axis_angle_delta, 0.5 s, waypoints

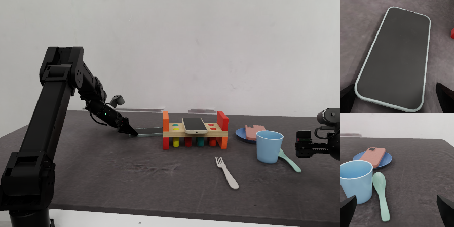R 235 -309 119, 97 -4 -22, -4 -100 3, 88. L 530 250 18, 28 -71 -65, -87 -48 15, 88. Camera -355 3 346, 96 10 -27, 10 -99 0

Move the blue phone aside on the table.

left position: -1.1 -0.5 0.0; rotation: -0.23 0.66 -0.71 2.2
